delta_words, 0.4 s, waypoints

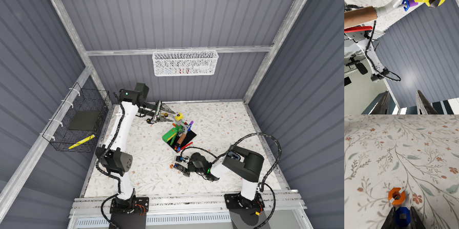R 14 885 317, -84 48 23, 26 -1 97, 20. L -6 532 425, 92 37 -9, 26 -44 86, 37. Camera 898, -1 77 64, 100 1 0

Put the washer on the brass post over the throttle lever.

R right 2 up 12 near 2 tipright 1 close 20 L right 8 up 11 near 17 tipaway 1 open 1
